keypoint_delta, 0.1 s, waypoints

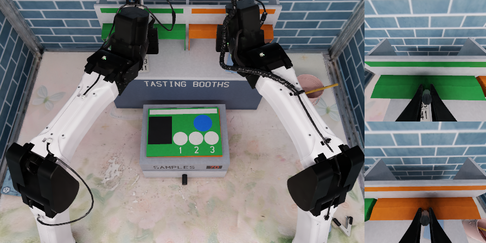R 130 556 558, 1 48 88, 100 0 -1, 15. L -112 559 562, 2 41 91, 100 0 -2, 15. Camera 867, -1 89 45, 100 1 0

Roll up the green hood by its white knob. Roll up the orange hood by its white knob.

R498504513505498500496498500 L502501513498499501507498502
